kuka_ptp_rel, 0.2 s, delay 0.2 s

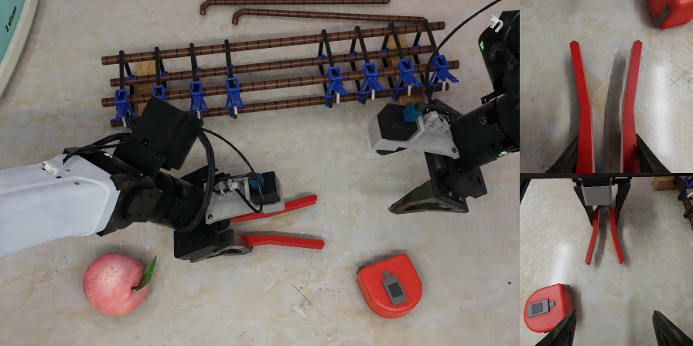R joints 5 104 73 -59 -43 -89, 316 -158 106, -5 68 -74, 100 8 0, 76. L joints -33 108 56 -14 30 47, 286 25 19, 5 -61 -79, -100 -8 -1, 48. Camera 4 -2 710, 47 0 -88, -1 -100 -1

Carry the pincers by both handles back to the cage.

R: GRIP(75.6)
L: PTP_REL {A1 0.02, A2 -0.02, A3 -0.05, A4 0.08, A5 -0.01, A6 0.03}
L: GRIP(74.4)
